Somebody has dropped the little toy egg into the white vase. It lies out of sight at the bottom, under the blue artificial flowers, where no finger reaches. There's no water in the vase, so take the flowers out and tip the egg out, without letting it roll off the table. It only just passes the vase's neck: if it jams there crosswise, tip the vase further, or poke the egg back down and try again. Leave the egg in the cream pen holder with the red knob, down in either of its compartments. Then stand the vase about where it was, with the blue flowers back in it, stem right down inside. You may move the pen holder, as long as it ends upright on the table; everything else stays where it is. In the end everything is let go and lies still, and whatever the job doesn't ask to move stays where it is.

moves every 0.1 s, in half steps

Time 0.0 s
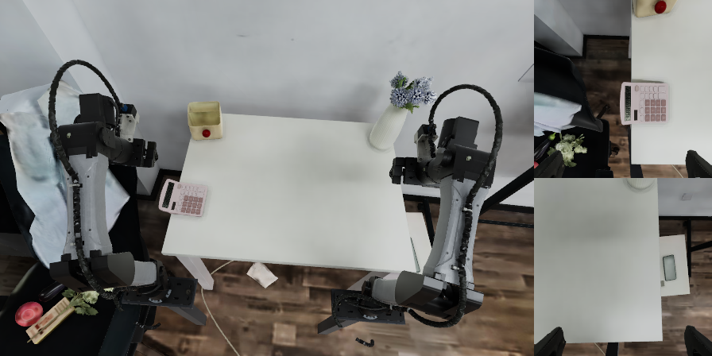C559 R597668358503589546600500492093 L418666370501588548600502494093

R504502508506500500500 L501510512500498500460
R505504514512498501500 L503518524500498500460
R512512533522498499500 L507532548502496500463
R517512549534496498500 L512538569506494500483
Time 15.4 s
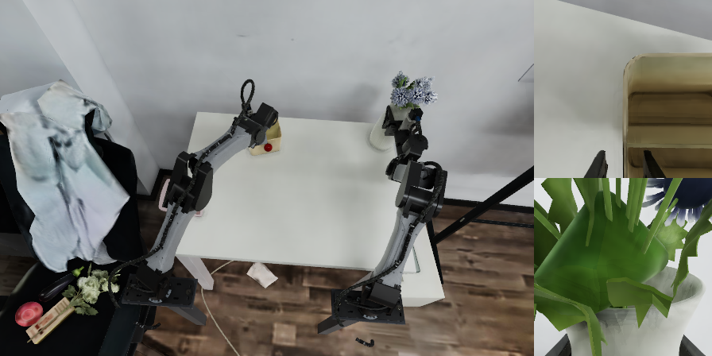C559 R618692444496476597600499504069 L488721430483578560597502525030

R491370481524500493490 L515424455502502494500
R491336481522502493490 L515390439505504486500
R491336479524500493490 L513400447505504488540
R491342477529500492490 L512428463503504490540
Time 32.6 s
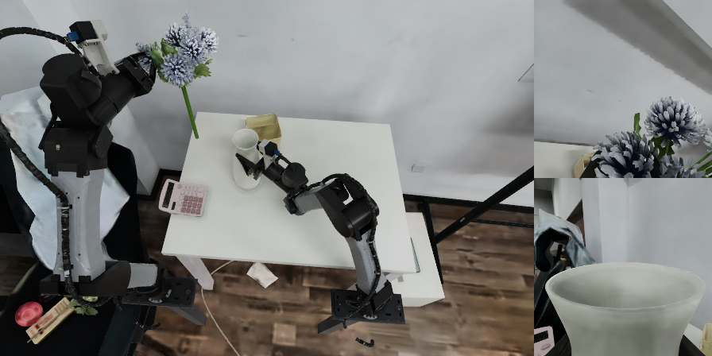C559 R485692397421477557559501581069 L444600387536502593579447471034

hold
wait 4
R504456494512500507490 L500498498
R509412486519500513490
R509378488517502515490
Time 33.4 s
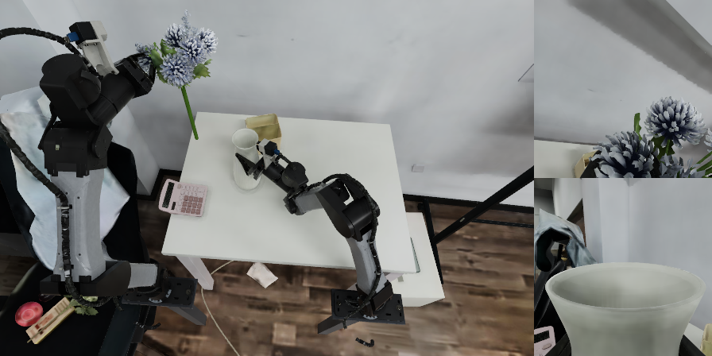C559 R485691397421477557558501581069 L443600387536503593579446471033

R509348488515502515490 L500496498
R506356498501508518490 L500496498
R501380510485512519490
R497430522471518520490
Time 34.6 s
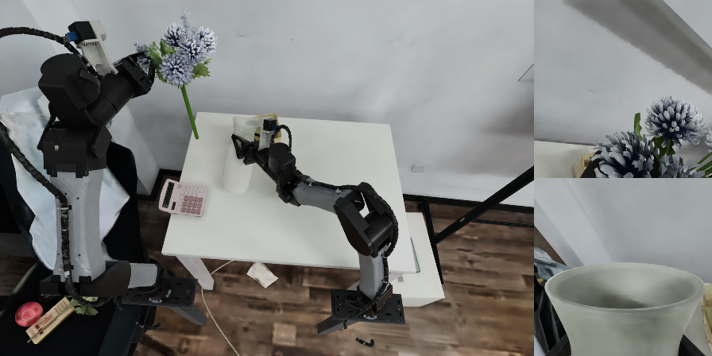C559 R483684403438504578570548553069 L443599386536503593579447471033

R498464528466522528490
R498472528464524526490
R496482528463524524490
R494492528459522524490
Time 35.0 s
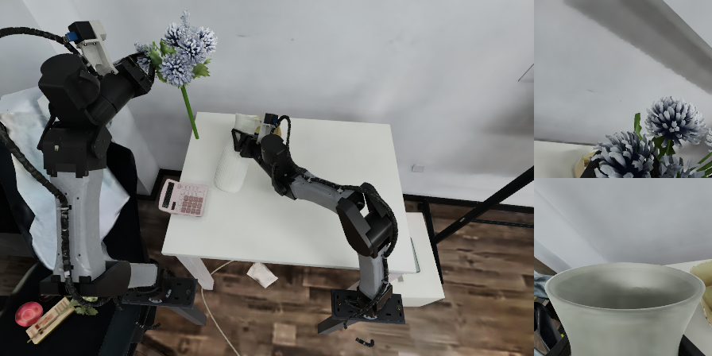C559 R483684407445517582570563534069 L443599386536503593579447471033

R492502528457522522490
R492514528455522519490
R490528528453522517490
R491542526451522515490
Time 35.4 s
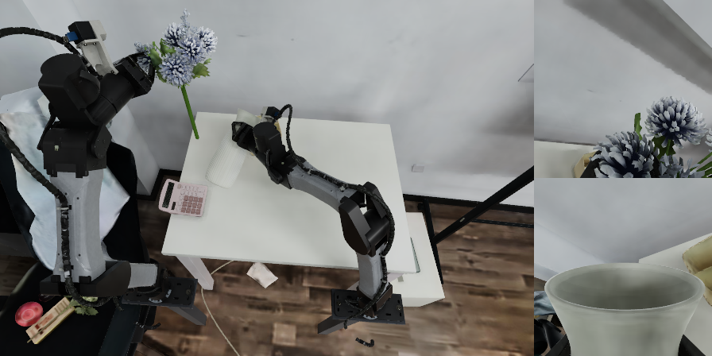C559 R483684410451531581567574512069 L443599386536503593579447471033

R493550526449522513490
R495548524449522513490
R497542526451522515490
R497530518465516512490
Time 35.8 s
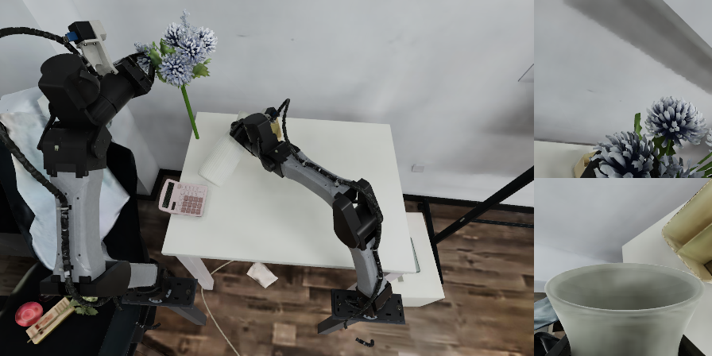C559 R482689412456548576563577488069 L443599386536503593579447471033

R497528516467514512490
R499530516469514510490
R495522520477512509490
R495520516482508507490
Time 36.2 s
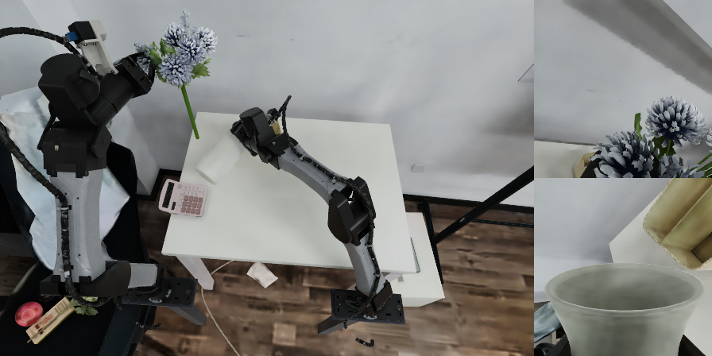C559 R483692412460558571560575472069 L443599386536503593579447471033

R495520512486506505490
R493518514490504505490
R491520516496502504490
R491514518
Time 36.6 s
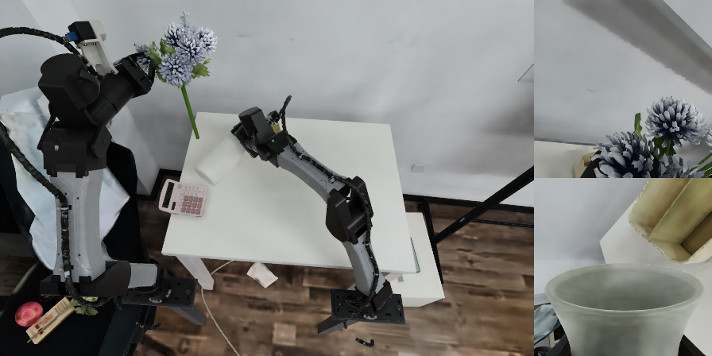C559 R483695412462563568560573467069 L443599386536503593579446471033

R489506517
R489500517504502506490
R489498517504502506490
R489498517504500506490
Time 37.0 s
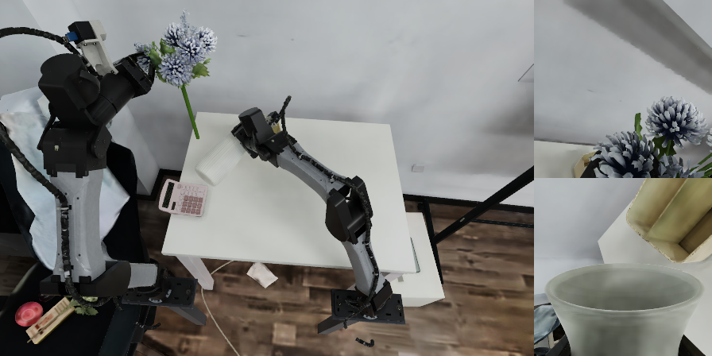C559 R483696412462563568560573466069 L443599386536503593579446471033

R489498517504500506490
R487498517504500506490
R489498517504500506490
R489498517504500506490
R489498517504500506490
R489498519504500504490
R489498517504500504490
R491496518504500504490
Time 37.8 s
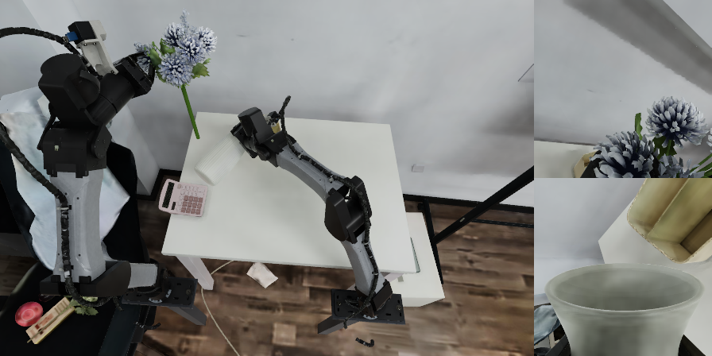C559 R483696412462563568559573466069 L443599386536503593579446471033

R493496514504500504490
R493494514504500504490
R491494514504500504490
R491496514504500504490
R493496514504500504490
R491496514504500504490
R491494514504500504490
R493494514504500504490
R493494514504500504490
R493494514504500504490
R489494521505500510490
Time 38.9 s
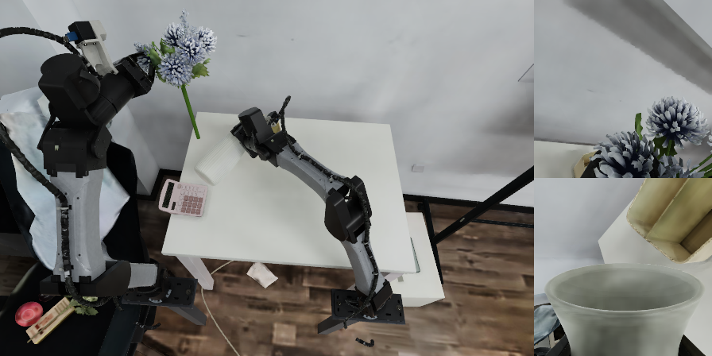C559 R483696412461563567559573466069 L443599386536503593579446471033

R486492527507500516490
R487500523505500526490
R489508517500498534490
R493520510494498538490
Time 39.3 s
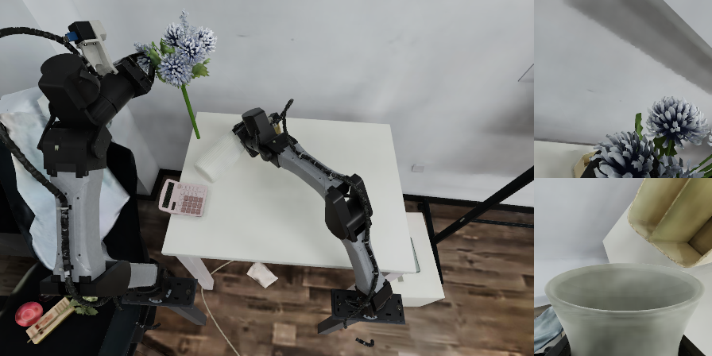C559 R483700415456561567552577464069 L443599386536503593579446471033

R496510506490496539490
R493484510490496539490
R489468515490498539490
R489464515486498537490
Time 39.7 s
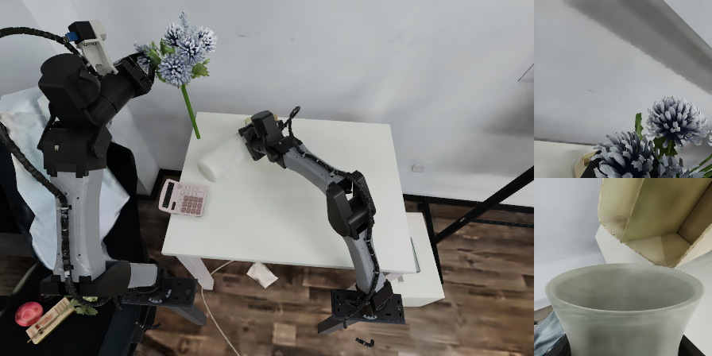C559 R485705416449561561541579455069 L443599386536503593579446471033

R491468514482496533490
R491468514480496531490
R491476514476496529490
R494492508473496524490
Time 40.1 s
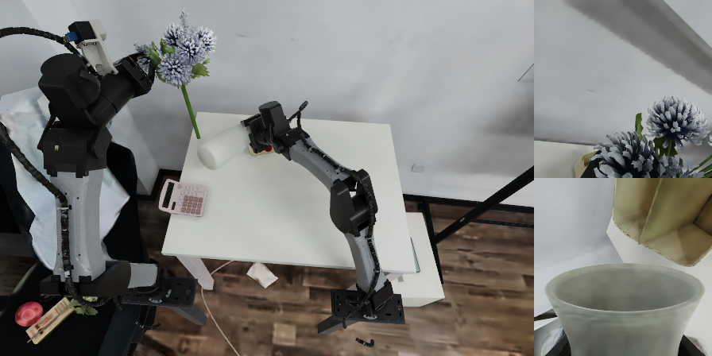C559 R485699419441557557529581449069 L443599386536503593579446471033

R494504504469494524490
R496508502467494522490
R498506502467494522490
R498502502469494522490
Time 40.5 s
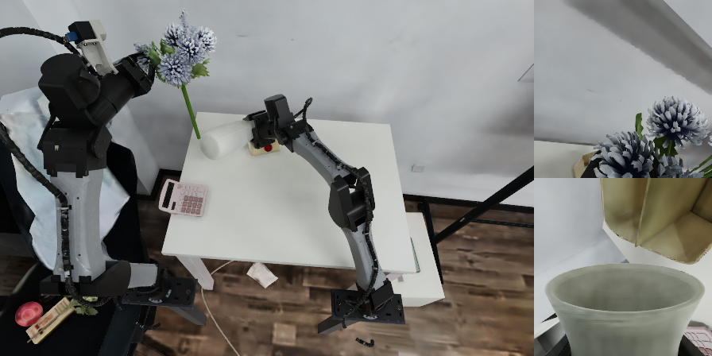C559 R486699421436559550522576439069 L443599386536503593579446471033

R498500500469494522490
R494502496475494519490
R492504494479494515490
R491508483483492509490
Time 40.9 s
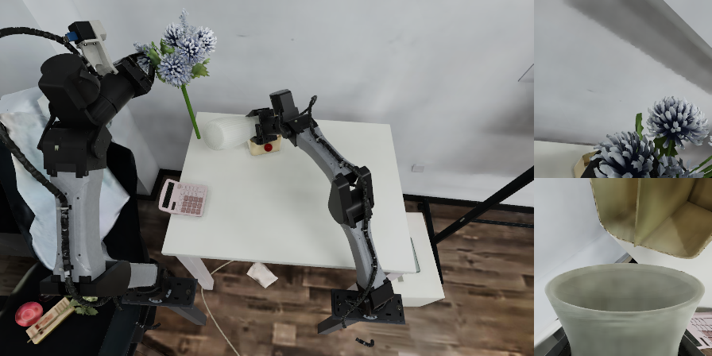C559 R488698422431558543515570430069 L443599386536503593579446471033

R491508477488492505490
R491506477490492501490
R493506482492494502490
R493504486494494502490
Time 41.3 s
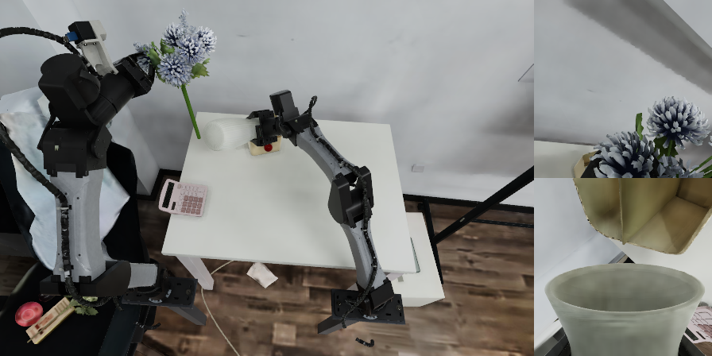C559 R488699421431560540516567427069 L443599386536503593579446471033

R491498487498494504490
R491498489498494504490
R491496489498494504490
R491496489498494504490
R491496489498494504490
R491496489498494504490
R491496489498494504490
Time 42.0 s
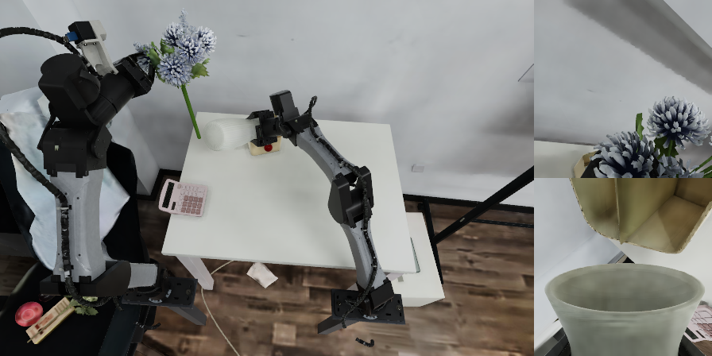C559 R488699420431560540516566427069 L443599386536503593579446471033

R490496491500494504490
R494498494
R496498496
hold
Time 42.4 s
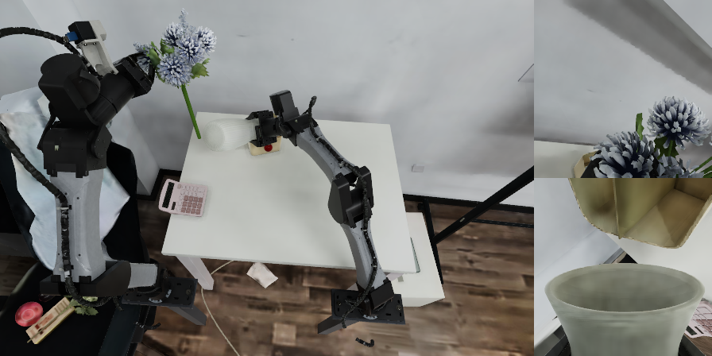C559 R487699420429559538516566427069 L443599386536503593579446471033

hold
hold
R496478492508498496490
R497454488514498495490
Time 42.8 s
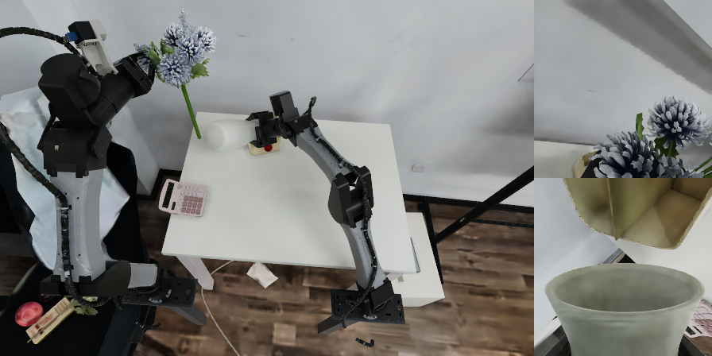C559 R487699420429560538516566427069 L443599386536503593579446471033

R497438486523500489490
R497428482529500484490
R495406482541500476490
R497394484550500473490
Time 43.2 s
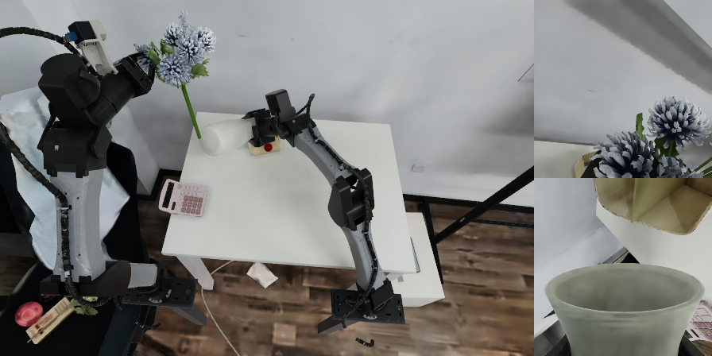C559 R485693417432560543522572434069 L443599386536503593579446471033

R502396494554502469490
R510398503558504467490
R515398513560506465490
R519396517562506465490
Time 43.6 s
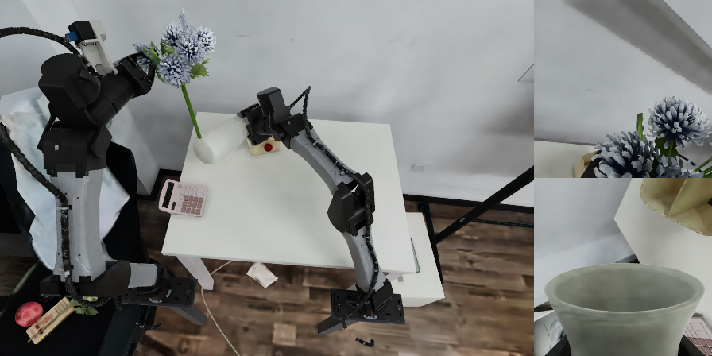C559 R483686416440559554536580452069 L443599386536503593579446471033

R521390521562506465490
R523384519564508466490
R523374519566510468490
R523366519566510470490
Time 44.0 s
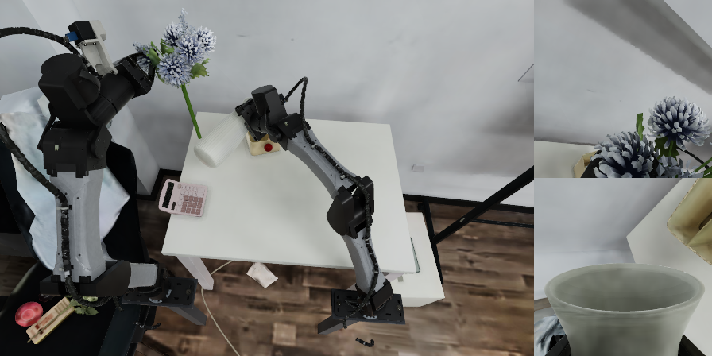C559 R484680417448556565549581468069 L443599386536503593579446471033

R523368517562510473490
R525374515555512477490
R525388511545512483490
R526398509539512488490
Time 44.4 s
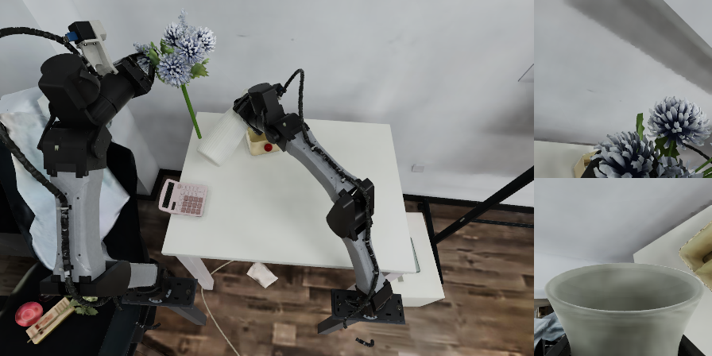C559 R485672419455550574560578484069 L443599386536503593579446471033

R520420509528510494490
R518440509520510497490
R516452507516510499490
R514460507512510501490
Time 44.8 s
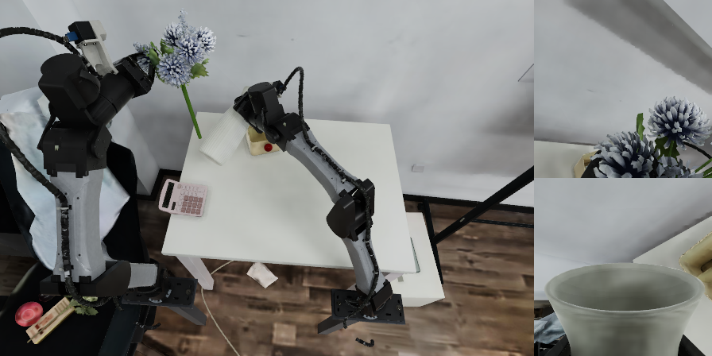C559 R486671419458548577563576487069 L443599386536503593579446471033

R514466509512510501490
R514470509510508501490
R514476509508508498490
R513482511508508498490
R511484511506508498490
R511484511506508498490
R512484509506508498490
R512484509508508498490
R511482511508508498490
R511484511508508498490
R511482511508508498490
R511482511508508498490
R511482511508508498490
R512482509508508498490
R512482509508508498490
R510482509508508498490
R510484509506508500490
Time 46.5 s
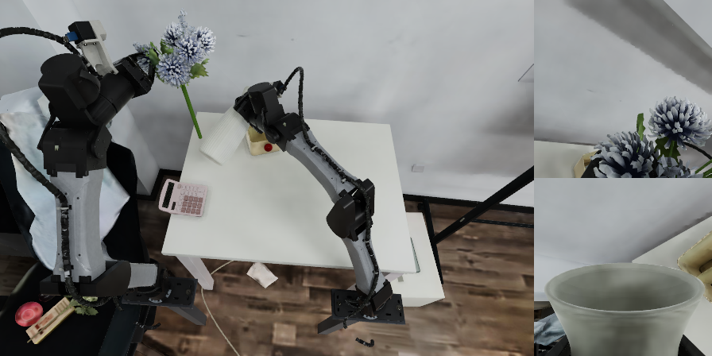C559 R486671419458548577563576487069 L443599386536503593579446471033

R510482509506508500490
R516466509516508499490
R520450507526510497490
R516452499534504494490
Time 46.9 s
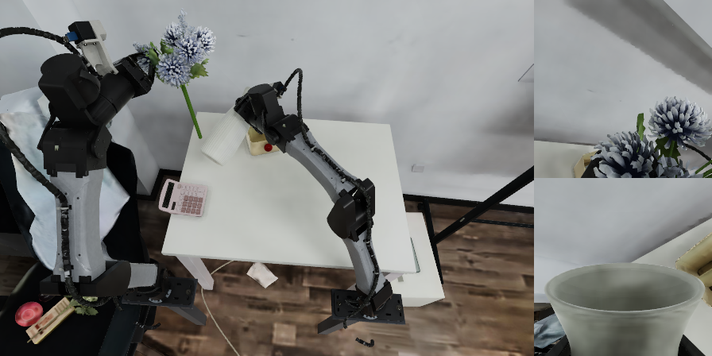C559 R487673420460548578565575488069 L443599386536503593579446471032

R511446487542498492490
R501436478554490495490
R493428474562484496490
R491424475568482496490
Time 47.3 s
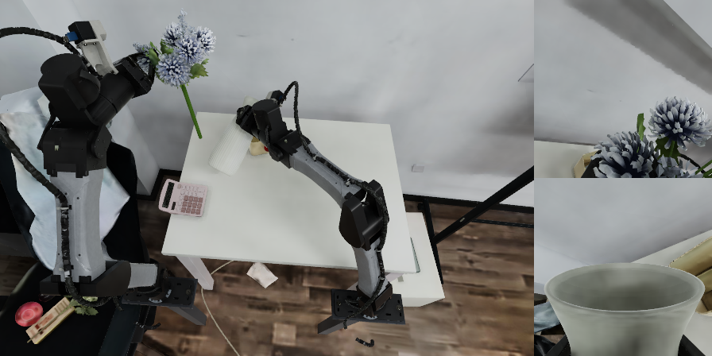C559 R488677415457539581571570503069 L443599386536503593579446471032

R491420479570482496490
R493420478572480496490
R493420476572480496490
R495420474572480496490
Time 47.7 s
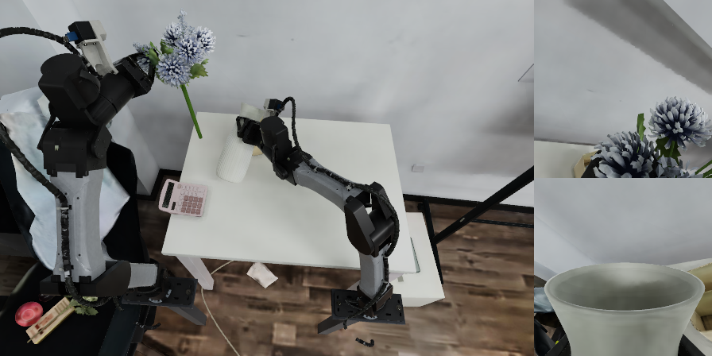C559 R487678412451525583574562525069 L443599386536503593579446471032

R497418474572480496490
R501422474572482496490
R505426476572482494490
R505438476570482494490
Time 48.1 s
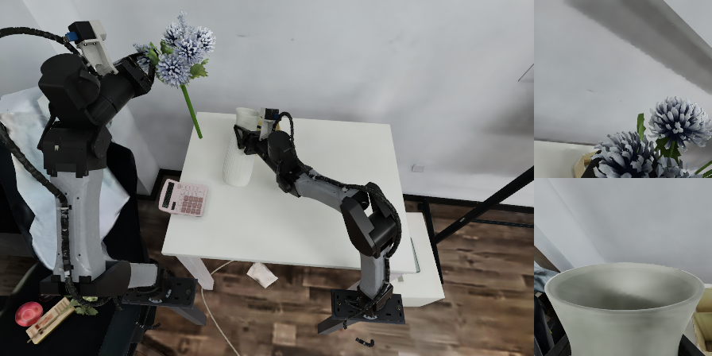C559 R485679407440507580573546551069 L443599386536503593579446471032

R507450478569482492490
R507458478567482492490
R503468474567482490490
R500486470565482488490 L511506511
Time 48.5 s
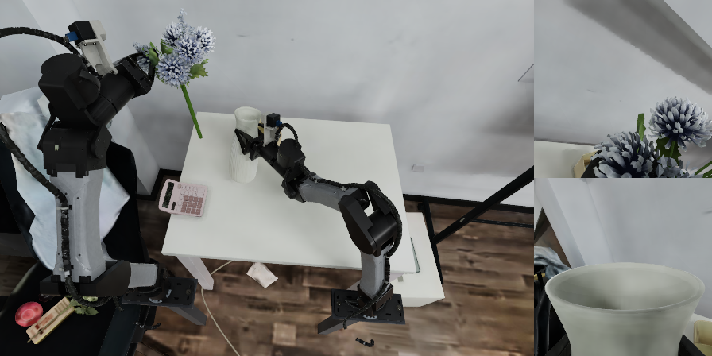C559 R486675403431489572568526569069 L443599386536503593579446471032

R498506470563482486490 L521510519502502502490
R497536474553486489490 L544516535502508504490
R501556480545490491490 L564522546502514506490
R503546486532494496490 L554520543502512506490
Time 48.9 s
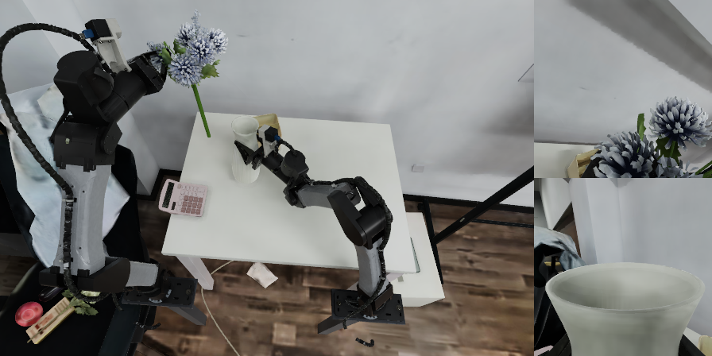C559 R485683399423481561561507579069 L451601390541503591578447466032

R506542492524498499490 L558516543504512506490
R508532496518502503490 L564508540508512506490
R512526501516506505490 L564500532510512507490
R512528503512506503490 L568500536510514507490
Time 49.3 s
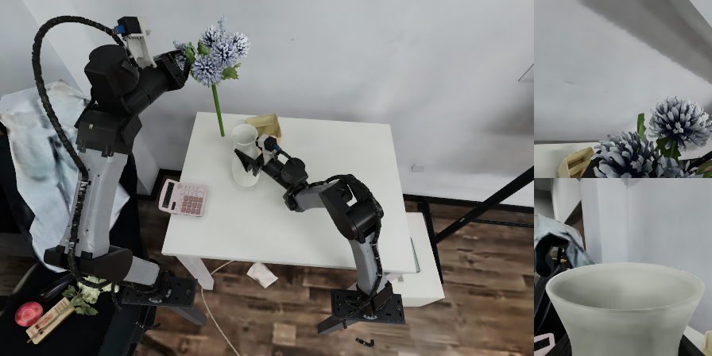C559 R484689398421478558559502581069 L461606396548506587576449461032

R512526505510508503490 L564496536512514507490
R512522507508508502490 L562490532514514505490
R508516502506506500490 L557490525514514505490
R504512498504504500490 L549488519512512505490
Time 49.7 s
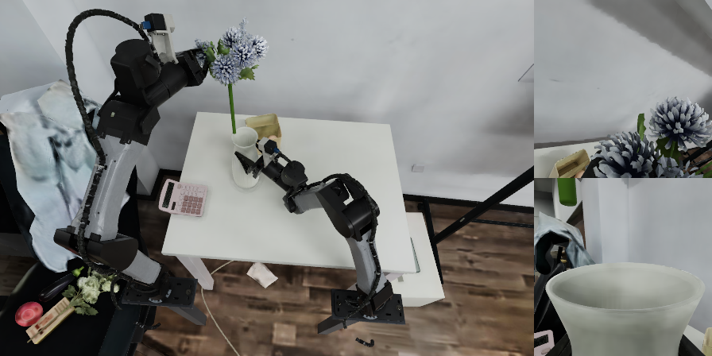C559 R484691397421476557559501581069 L470608402554506584575451456032

R502510496502502500490 L541484514512510503490
R502510496 L535482510512510503490
R502508496502502500490 L530486508510508503490
R504506498 L524486503508508500490
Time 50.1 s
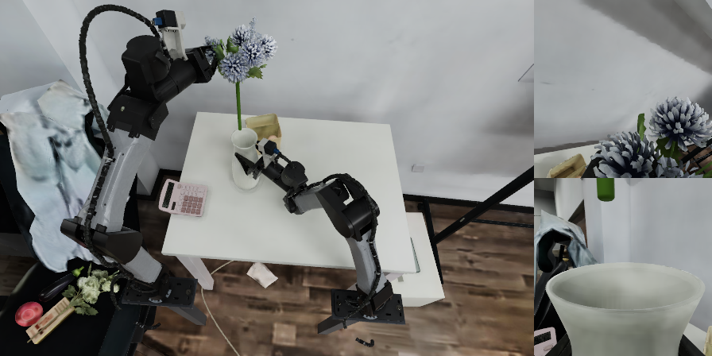C559 R484691397421477556558501582069 L475608405556505582574453452032

R504504500 L524488501508508500490
R506504502 L524488501508508500490
R506504502 L526488501508508500490
R506504502 L518490499506506500490
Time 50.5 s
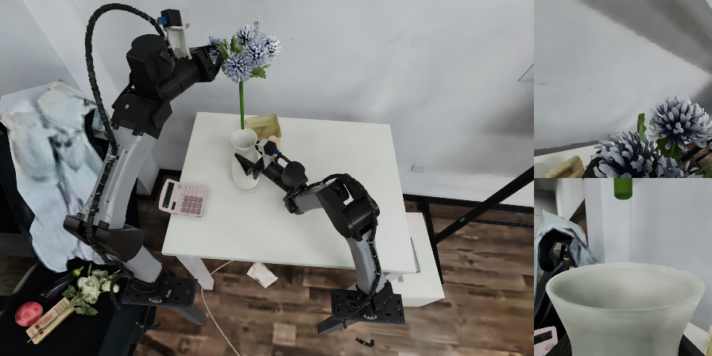C559 R484692397420477556557501582069 L477609406558505582573453451032

R506502502 L508492494504504500490
R506504502 L504490494
R506504502 L504490494
R506502504 L504490494
R506502504 L504490494
R506502504 L504490494
R506502504 L504490494
R506502504 L504490494
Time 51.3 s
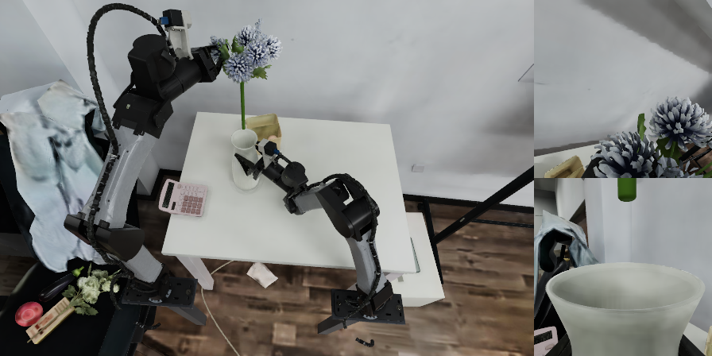C559 R484691396420477556557501582069 L477609406558505581573453451032

R506504504 L502490494
R504506504 L502492496
R502508504 L502492496
R502508504 L502494496
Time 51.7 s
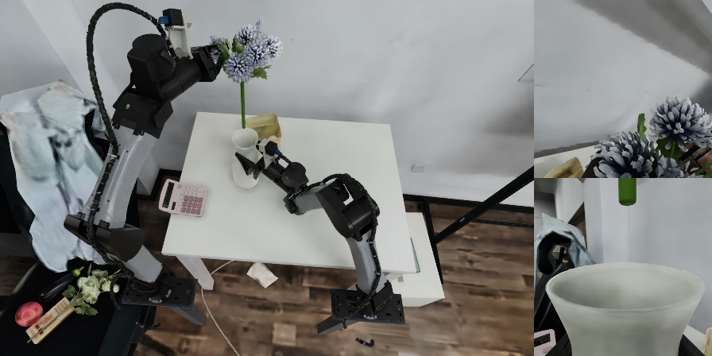C559 R485691397421475556558501581069 L477608405559504581573454450032

R502510504 L500496498
R500510504
R500510502
R500510502 L500506496
R500510502 L498516492504500500490
R500510502 L498546492
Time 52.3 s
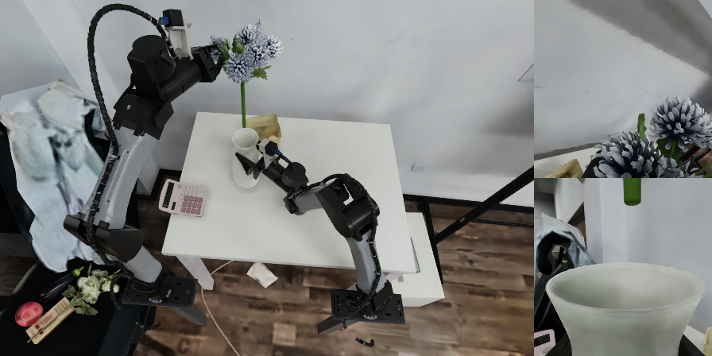C559 R485691397421475557558501581069 L477610405559504581573454449032

R500510502 L498572492
R500510502 L498558492
R500508502 L498554492506500496490
L498552492508500494490
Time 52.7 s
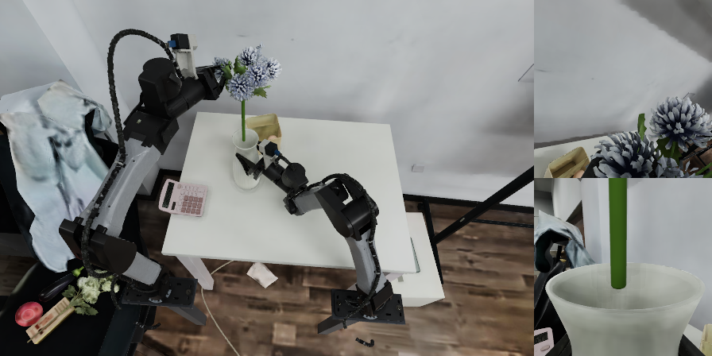C559 R485692397422476558559501581069 L477623405559506581573454450032

L497566488508500496490
L499544490508500496490
L498542492508500494490
L498546492508500494490
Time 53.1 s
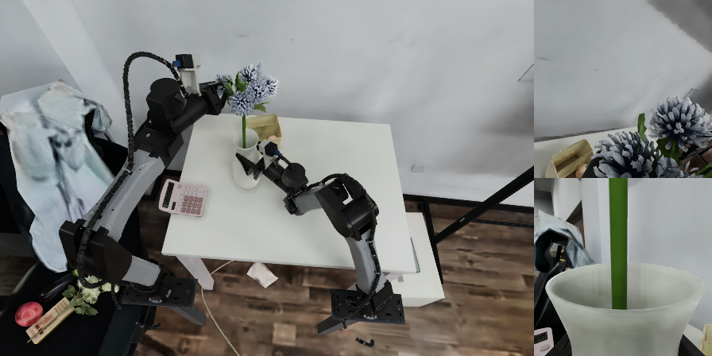C559 R485692397422476558559501581069 L477635405559506581573454450032

L499566490506500496490
L499550490506500496490
L498550492506500496490
L499552490508500494490
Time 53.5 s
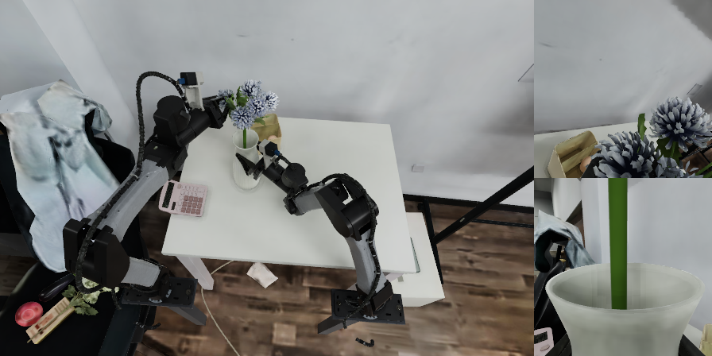C559 R485692397422476558559501581069 L477647405559505581573454450032

L497566490506500494490
L498550492504500496490
L500548494
L500552498504500496490
